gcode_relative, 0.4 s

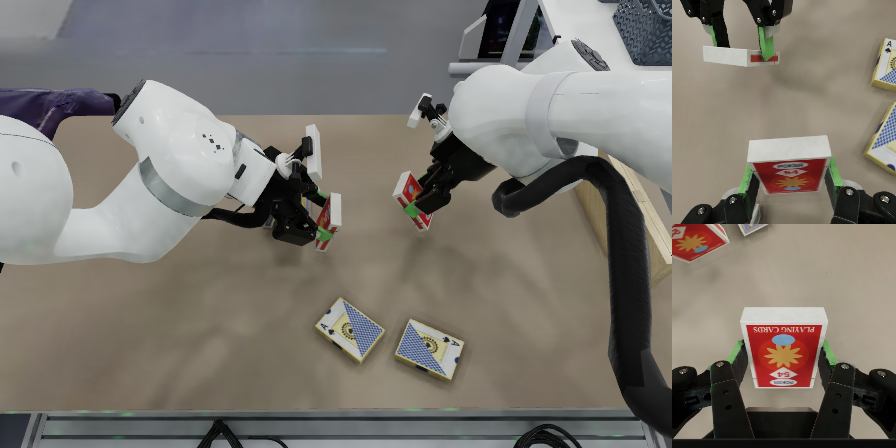R 520 -143 84, 4 50 -87, 92 -36 -16, 60. L 469 8 94, 1 -68 -74, -100 0 -1, 60. Camera 23 -5 778, 54 0 -84, -1 -100 0

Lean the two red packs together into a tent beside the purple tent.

T1 G91 G1 X11.4 Y9.2 Z-3.8 A6.5 B-4.8 C6.4 S19.4
T2 G91 G1 X34.0 Y-26.2 Z-4.9 A0.0 B0.0 C0.0 S19.8
